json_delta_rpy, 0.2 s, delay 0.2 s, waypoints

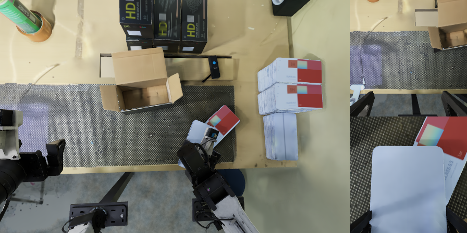R 253 -139 68, 44 -13 -89, -39 -92 -5, 90. L 281 279 306, 47 0 -89, 0 -100 0, 95. Camera 302 10 769, 9 -9 -99, -1 -100 9

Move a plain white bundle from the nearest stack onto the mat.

{"right": {"position": {"x": 15.7, "y": 62.8, "z": 3.5}, "rotation": {"roll": 0.2, "pitch": -5.6, "yaw": -5.5}, "grip": 0.52}, "left": {"position": {"x": -0.1, "y": 0.0, "z": 0.0}}}
